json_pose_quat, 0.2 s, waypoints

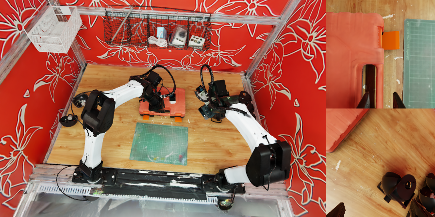R 336 -232 164, 50 0 -87, 57 -76 33, 78. L 355 3 90, 0 -50 -86, -100 -1 0, 28. Camera -153 -9 897, 54 1 -84, 6 -100 2
{"right": {"position": [0.336, -0.232, 0.164], "rotation": [0.090, 0.905, 0.337, 0.242], "gripper": 0.078}, "left": {"position": [0.355, 0.003, 0.090], "rotation": [0.186, 0.686, -0.679, 0.184], "gripper": 0.028}}

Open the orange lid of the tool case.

{"right": {"position": [0.355, -0.190, 0.187], "rotation": [0.146, 0.781, 0.476, 0.377], "gripper": 0.070}, "left": {"gripper": 0.029}}
